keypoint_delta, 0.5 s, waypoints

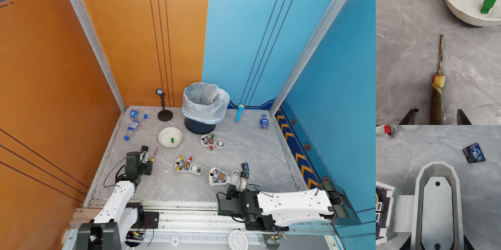R 238 767 244, 11 72 69, 97 8 -24, 42. L -214 804 389, 11 72 69, 99 0 -16, 42. Camera 865, 1 77 64, 100 -1 0

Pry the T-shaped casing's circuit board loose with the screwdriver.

R501553495552503490471493510 L500500500504500499496500501
